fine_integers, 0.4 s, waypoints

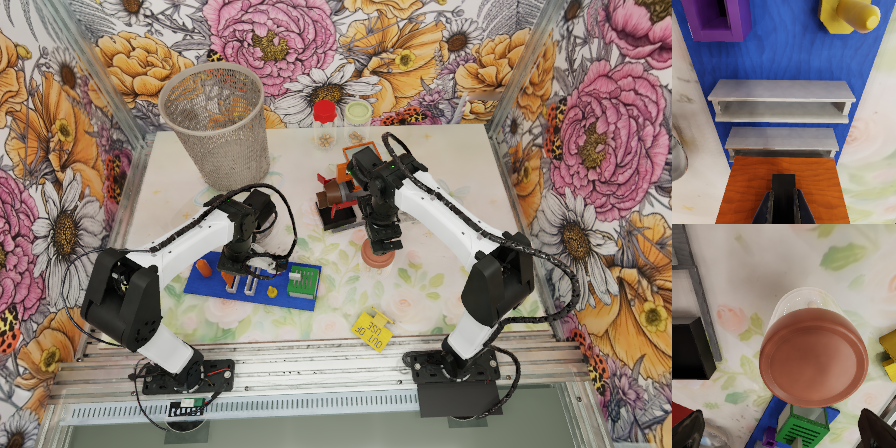R 269 -129 167, 7 5 -100, -98 -19 -8, 95. L 238 203 87, 5 23 -97, -98 19 0, 14. Camera -155 -19 937, 51 -2 -86, -4 -100 0
26924,-12934,16711,-23618,19394,-338,9496,23802,20338,8735,-18762,22765,2192,1386

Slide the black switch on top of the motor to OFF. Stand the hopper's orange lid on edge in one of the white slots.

25383,-14083,16265,-24296,19958,-18,9513,23802,20338,8735,-18762,22765,2192,0
